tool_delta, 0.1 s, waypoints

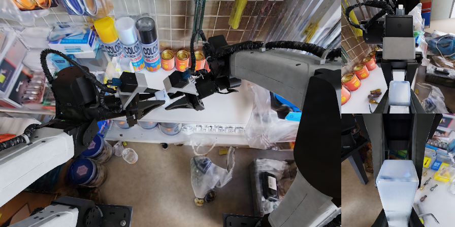R -22 423 254, -88 43 -19, -28 -17 95, 25. L -43 372 239, 94 17 30, 28 15 -95, 24. Camera 549, -3 89 46, 100 3 0

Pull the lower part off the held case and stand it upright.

R470504491498492499475 L529497487499506504476
